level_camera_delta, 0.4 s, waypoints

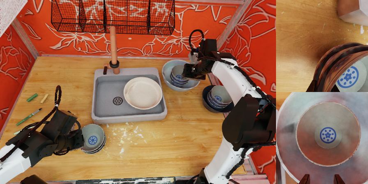R 284 569 493, -12 89 44, 99 13 0, 32. L -199 643 178, 20 93 30, 94 -27 21, 17. Camera 717, 5 83 56, 100 -7 0

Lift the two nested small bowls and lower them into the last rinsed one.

R531486531503495501501 L500500500500500500483
